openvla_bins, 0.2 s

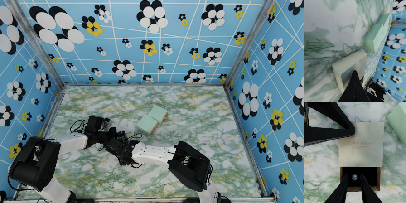R -118 272 882, -13 26 96, 94 -28 21, 29. L -163 197 927, 69 18 70, 63 -62 -47, 0. Camera 905, 1 -61 -80

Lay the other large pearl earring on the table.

128 128 128 128 128 128 78 128 128 128 128 128 128 0
